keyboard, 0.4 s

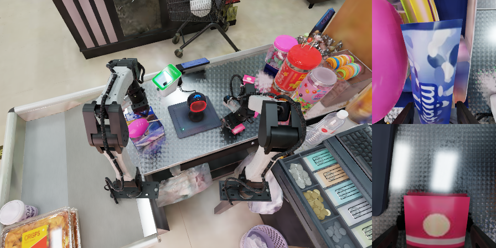R 238 831 490, -14 97 20, 84 1 54, 80. L -185 715 475, 13 99 -6, -32 10 94, 47. Camera 845, 0 87 50, 100 0 0

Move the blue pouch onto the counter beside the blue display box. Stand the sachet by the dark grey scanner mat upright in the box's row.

R> r1 w1 x1 L> d1 s1 x1
